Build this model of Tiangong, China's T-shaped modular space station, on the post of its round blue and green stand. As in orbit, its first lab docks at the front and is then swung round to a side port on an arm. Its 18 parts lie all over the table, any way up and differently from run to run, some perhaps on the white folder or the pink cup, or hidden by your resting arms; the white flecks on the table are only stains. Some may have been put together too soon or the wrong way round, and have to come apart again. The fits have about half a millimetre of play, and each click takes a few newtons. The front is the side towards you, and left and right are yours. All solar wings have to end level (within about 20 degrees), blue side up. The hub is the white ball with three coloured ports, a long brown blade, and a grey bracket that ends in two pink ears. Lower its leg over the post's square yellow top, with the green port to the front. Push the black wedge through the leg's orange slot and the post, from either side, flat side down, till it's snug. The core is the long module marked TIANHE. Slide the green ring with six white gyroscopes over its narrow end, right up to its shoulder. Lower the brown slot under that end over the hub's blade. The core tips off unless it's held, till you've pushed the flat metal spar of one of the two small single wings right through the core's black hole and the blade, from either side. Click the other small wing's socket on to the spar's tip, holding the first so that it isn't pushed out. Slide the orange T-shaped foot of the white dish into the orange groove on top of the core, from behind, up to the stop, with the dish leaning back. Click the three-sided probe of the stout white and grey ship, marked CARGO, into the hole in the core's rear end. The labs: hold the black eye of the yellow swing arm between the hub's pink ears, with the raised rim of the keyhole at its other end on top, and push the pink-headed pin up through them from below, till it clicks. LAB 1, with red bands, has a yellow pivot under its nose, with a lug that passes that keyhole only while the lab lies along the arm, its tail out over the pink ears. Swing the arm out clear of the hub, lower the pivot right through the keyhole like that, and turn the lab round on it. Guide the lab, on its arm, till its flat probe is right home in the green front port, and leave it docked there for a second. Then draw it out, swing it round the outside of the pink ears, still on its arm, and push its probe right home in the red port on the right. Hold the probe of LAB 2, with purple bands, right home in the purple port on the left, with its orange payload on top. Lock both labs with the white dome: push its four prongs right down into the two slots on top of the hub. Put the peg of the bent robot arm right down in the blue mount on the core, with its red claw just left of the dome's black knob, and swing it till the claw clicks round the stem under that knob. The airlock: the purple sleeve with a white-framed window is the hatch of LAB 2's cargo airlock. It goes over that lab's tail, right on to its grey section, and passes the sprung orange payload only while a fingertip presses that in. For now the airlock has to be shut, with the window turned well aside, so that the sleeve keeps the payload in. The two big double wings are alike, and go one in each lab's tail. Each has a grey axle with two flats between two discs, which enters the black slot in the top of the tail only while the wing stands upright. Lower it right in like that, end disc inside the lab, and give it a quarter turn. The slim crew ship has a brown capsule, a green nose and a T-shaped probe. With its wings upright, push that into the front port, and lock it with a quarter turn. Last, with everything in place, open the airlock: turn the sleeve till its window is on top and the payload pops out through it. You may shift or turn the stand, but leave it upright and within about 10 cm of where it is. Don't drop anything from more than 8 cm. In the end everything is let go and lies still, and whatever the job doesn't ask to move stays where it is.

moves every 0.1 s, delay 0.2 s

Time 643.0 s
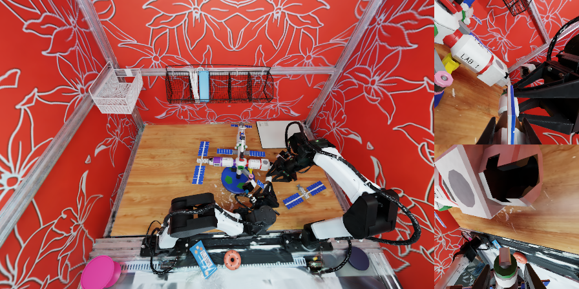C550 R563672346438579496575557467037 L558672338535504594562424481027

R521490501506494503500 L461502489510489530490
R523498501509492504500 L462504494509489531490
R526505505514491505500 L462506501509489531490
R529512506517490506500 L461507507508489531490
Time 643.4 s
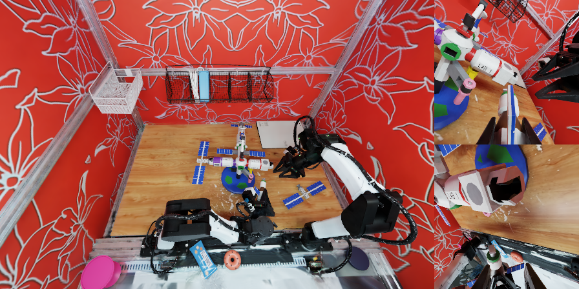C550 R570668349438579499575559471037 L551673332527504596579442480027

R532518504519490506500 L463508512507490530490
R533519506523489506500 L465507515506491528490
R525513506522490505500 L470504515505492522490
R524513505524490503496 L472504519505493520490
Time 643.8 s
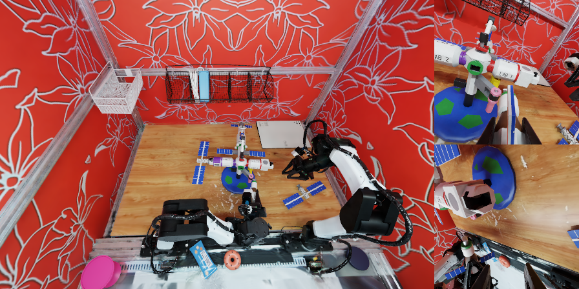C550 R582674350436577506575564481037 L542675333519504598593468483027

R526514504526491502500 L473504522504494520490
R522512503522492502500 L477504520503495517490
R525512501525493501500 L483505522503497514490
R527512499528493500500 L489504523502499511490
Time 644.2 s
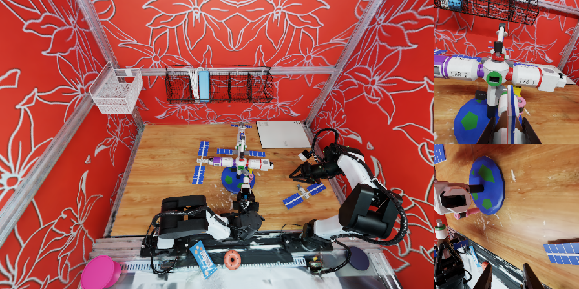C550 R592680350434573515574567497034 L535677340511503599599487490027

R520510498523494500500 L492505517502500509490
R521510496525495498500 L495508509501501508490
R521510496528494496500 L498509500500502507490
R524514490530496494500 L498509498500502505490
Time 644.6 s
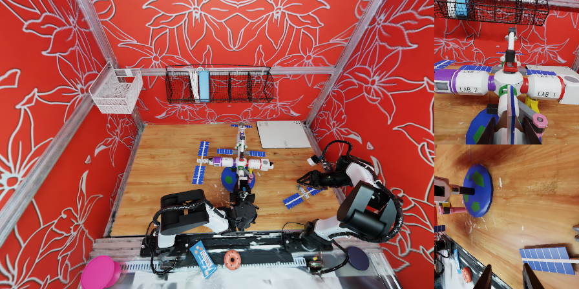C550 R601686348434570527574566511034 L531675348506502600600494494027

R526514489532496492500 L498510498500502505490
R522512489532495489500 L499510498500502505490
R520511489532496487500 L498508498499501504490
R518512488531496484500 L498505499
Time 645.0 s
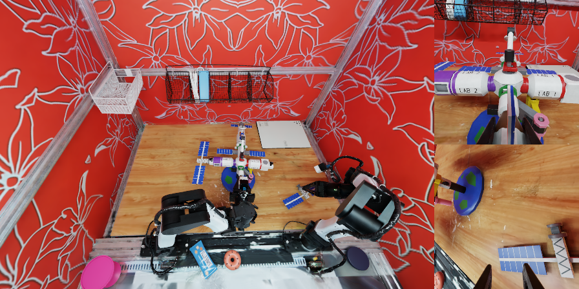C550 R609693343437565542577558526034 L531676348507502600600497493027

R517513487530497483500 L498502499
R517514487527497481500 L498501499
R516513487524498481500
R513511490519498484500
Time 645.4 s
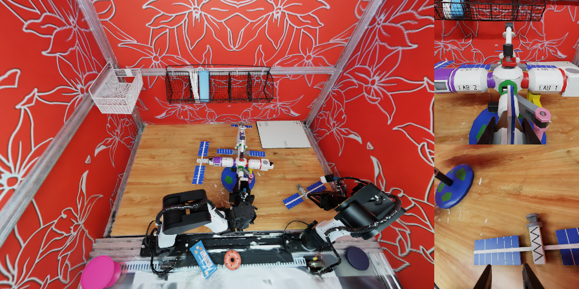C550 R615699337445561558584539538034 L531678348508502600600500492027

R512508493516498485500
R511505496514499487500 L500498499
R510503497512500489500 L500497500
R508502497511500491500 L500497500
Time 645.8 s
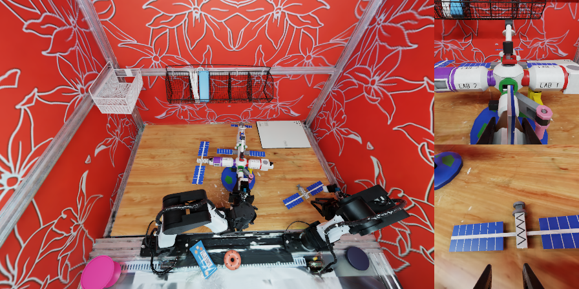C550 R620704333455559567588518544034 L531679348508503600600501492027

R505499499508500495500 L499497500
R502500503507501497500 L500497500
R499500507506501499500 L500497500
R498501508506502499500 L500497500
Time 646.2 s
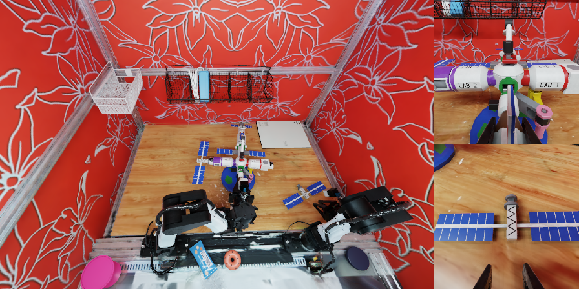C550 R623706331461559571589504546034 L531679348508503600600500492027

R499501509506502499500 L500498500
R499499508505502501500
R500497507504502502500
R499495506503503503500
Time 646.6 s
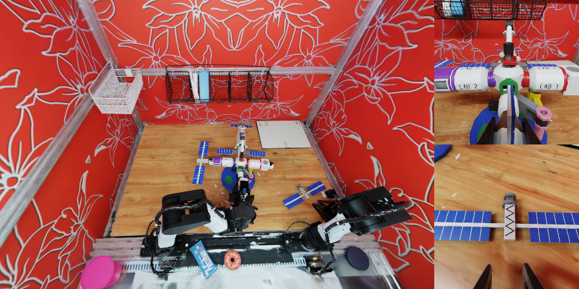C550 R623708332463558572589499546034 L531678348508503600600500492027

R498495505503503504500
R496494504503503505500
R497494503503503505500
R497494503502502504500
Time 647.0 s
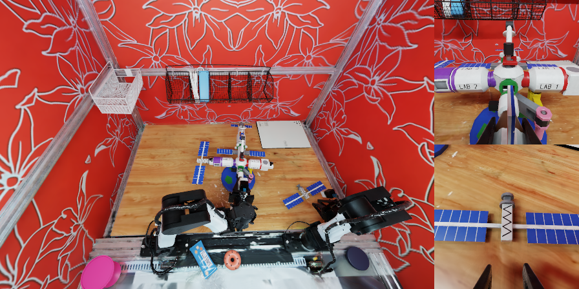C550 R624709333464558573589497546034 L531678348508503600600500492027

R497496502501501503500
R497497501500501503500
R497498500
R497499499
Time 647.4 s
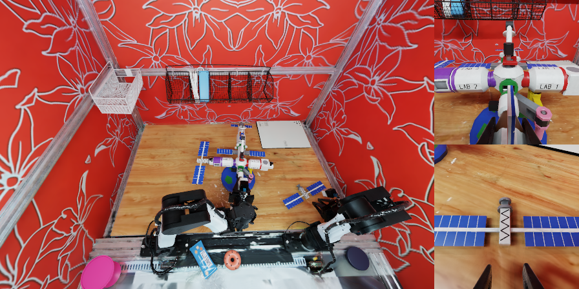C550 R624708334465556575590498544034 L531678348508503600600500492027

R498500499
hold
hold
hold
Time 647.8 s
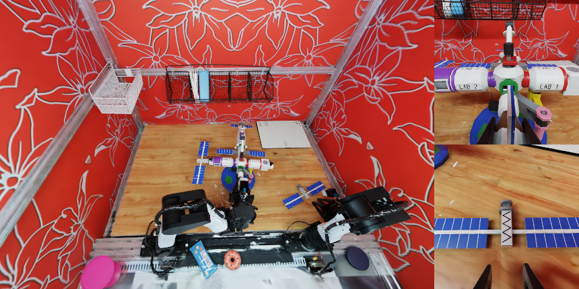C550 R623707334464555575590500543034 L531678348508503600600500492027

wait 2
L500499501499501499490
hold
L500500501
L501501502
L501502502
L501502503
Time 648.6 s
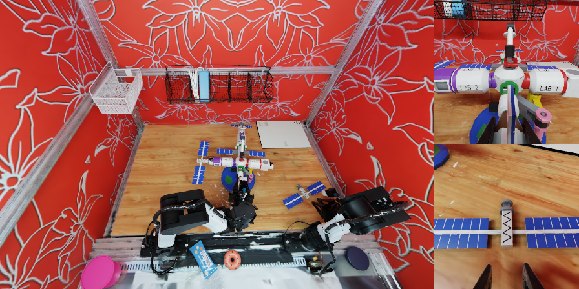C550 R623707334464555575590500543034 L531677348508503600600498492027

L501502504
L500501504
L500501505
L500501505
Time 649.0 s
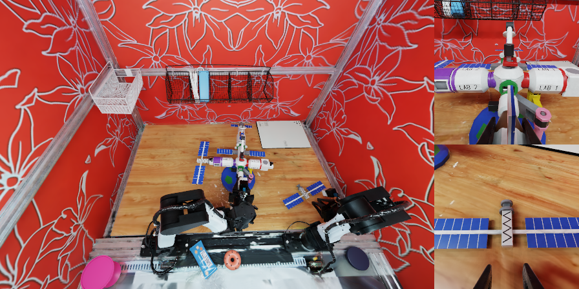C550 R623707334464555575590500543034 L531678348508503600600499492027

L500501505
L500501504
L501501503
L501501503
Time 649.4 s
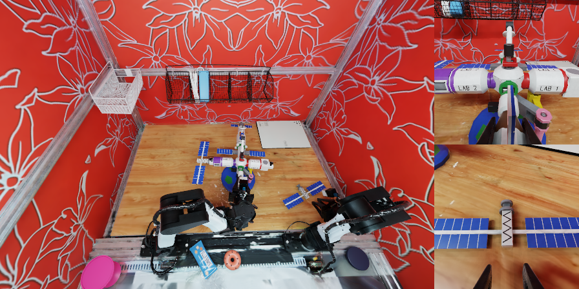C550 R623707334464555575590500543034 L531678348509504600600499492027

L501501503
L500501503
hold
hold
hold
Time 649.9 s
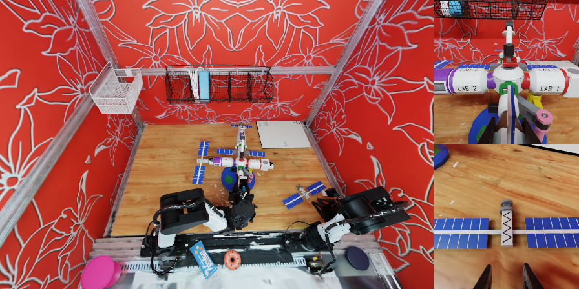C550 R623707334464555575590500544034 L531678349509504600600499491027

L500501504
L501500506
L501501509
L502501508
L502502508
L502502508
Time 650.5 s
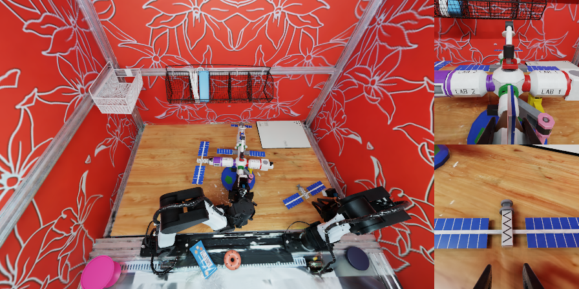C550 R623707334464555575590500544034 L531678351509504599600499491027

L502501506
L502501504
L500500500
L500500500500500500490
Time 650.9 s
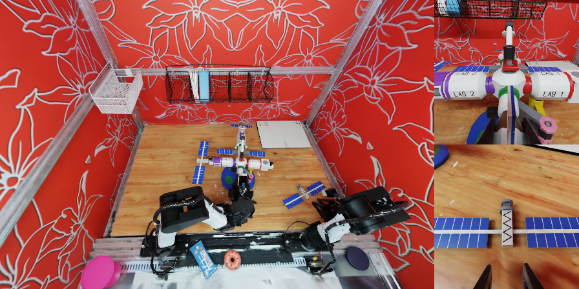C550 R623707334464555575590500544034 L531678352509504599600499491027

L500500499
hold
L500501502501499500490
L500501504501497500490
L500501504
L500501504
L500501504
L500501504
L500501504
L500501504
L500501504
L500501504
L500501504
L500501504
L500501504
L500501504
L502501503
L504501503500496500490
L503502504502498500490
L502502505503499500490
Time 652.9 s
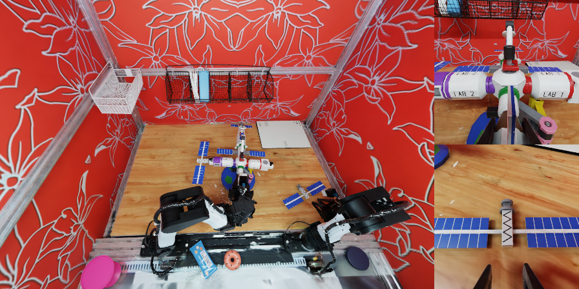C550 R623707334464555575590500544034 L531678352509504600600499492027

L500502505503502500490
L499501505501504500490
L498500505499503500490
L498500505497503501490
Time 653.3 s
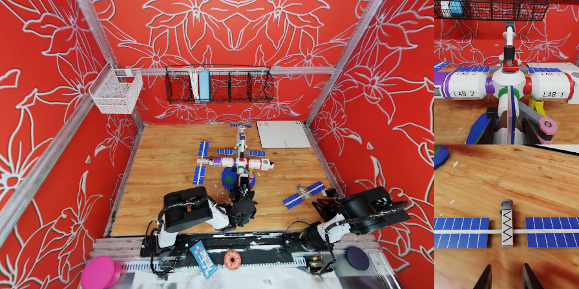C550 R623707334464555575590500544034 L531678352507503600600499493027

L499500504497501501490
L500500503497499501490
L501501503499497500490
L501502503501496500490
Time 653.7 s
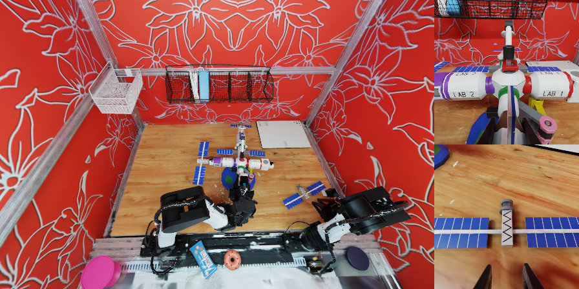C550 R623707334464555575590500544034 L531678352509504600600499491027

L500502504502498500490
L500501505502501500490
L499501505
L499501505
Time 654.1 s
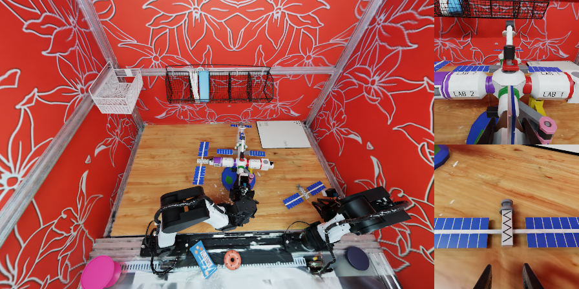C550 R623707334464555575590500544034 L532678352507505600600499493027

L499501505
L499501505
L499501505
L499501505
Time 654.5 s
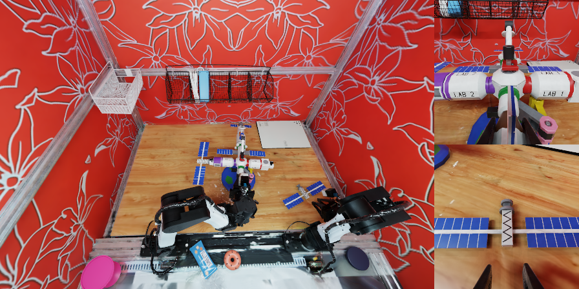C550 R623707334464555575590500544034 L532678352507504600600500493027

L499501505
L499501505
L499501504500500491490
L499501504498499484490
L499501503497499477490
L499501502497499474490
L499501502497499473490
L499501501496498474490
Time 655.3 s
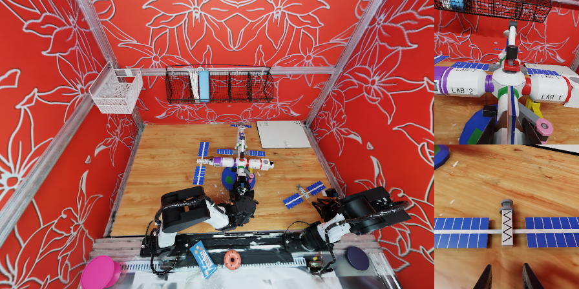C550 R623707334464555575590500544034 L532678352508504600599486493027

L499501501496499473490
L500501501496499473490
L499501502497499474490
L498501503497499474490
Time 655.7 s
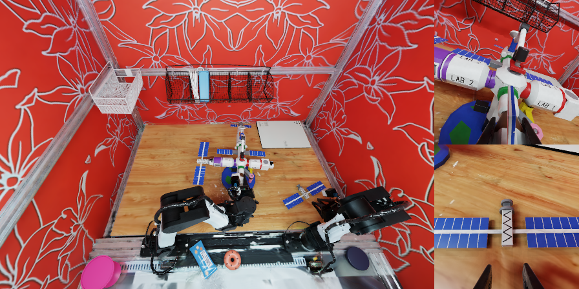C550 R623707334464555575590500544034 L532678352508505600592461494027

L498501503497499474490
L499501503497500473490
L499501503497500473490
L499501503497500473490
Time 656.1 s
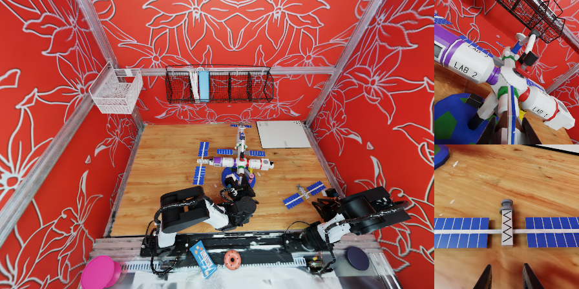C550 R623707334464555575590500544034 L532678352508505600579439497027

L499501503497500472490
L498501503497501471490
L498501503498501471490
L498501503498501471490
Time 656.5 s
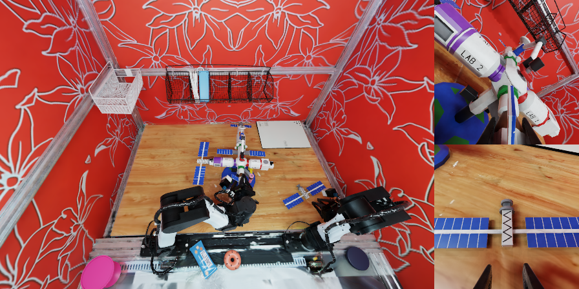C550 R623707334464555575590500544034 L532678352508505600562422499027

L498502503498501470490
L499501503498500469490
L499501503498500469490
L499501503498501468490
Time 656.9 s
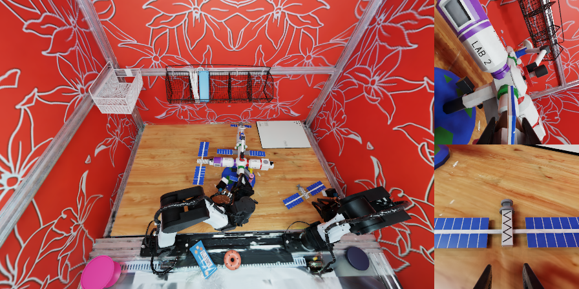C550 R623707334464555575590500544034 L532678352509505599542409500027

L499501503498501468490
L499501503498501468490
L499501503499501476490
L499501503499501483490
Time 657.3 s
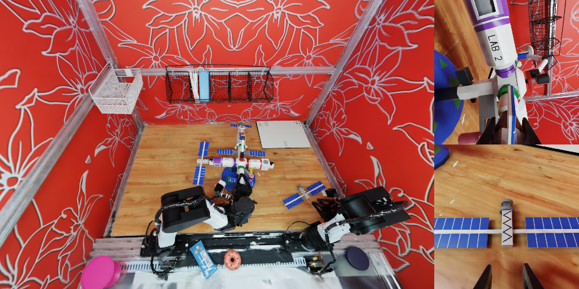C550 R623707334464555575590500544034 L532678352510504599517401502027

L499501503500501490490
L499501503500501493490
L499501503501501495490
L499501503501501496490
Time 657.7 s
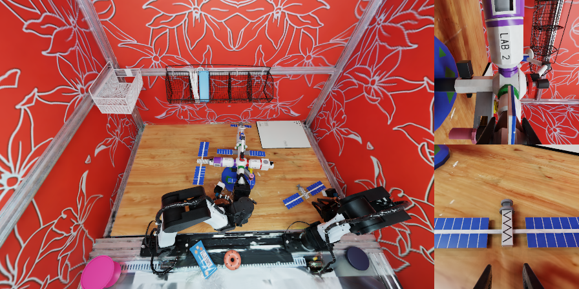C550 R623707334464555575590500544034 L532678352510504599503400504027

L499501503501501497490
L499501503501501497490
R497506508 L499501503501501497490
R495510514 L499501503501501497490
